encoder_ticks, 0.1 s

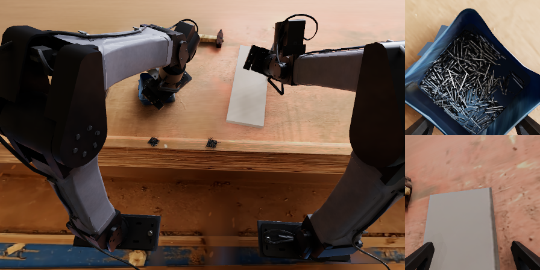R joints 8 117 69 4 1 23, 514 -159 33, 70 9 -71, -17 -94 -28, 92. L joints -21 118 84 -50 -21 -72, 399 149 26, 21 31 -93, 79 -61 -3, 92. Camera 55 0 548, 36 4 -93, 4 -100 -3
2138,3381,2831,2092,2056,2312,92,1814,3393,2999,1483,1812,1230,92

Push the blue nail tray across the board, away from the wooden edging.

2138,3381,2831,2092,2056,2312,92,1899,3449,3077,1562,1787,1375,92
